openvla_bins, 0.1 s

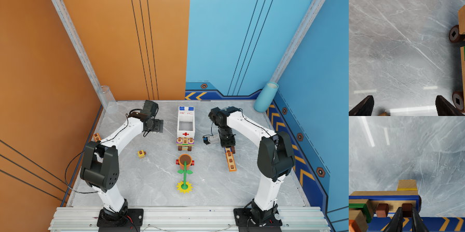R 280 155 873, 29 63 72, 1 -75 66, 13. L -121 61 916, 5 17 98, 100 4 -6, 84. Camera 871, -1 -65 -76

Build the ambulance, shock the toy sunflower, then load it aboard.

138 127 129 138 143 142 0 128 128 128 128 128 128 229
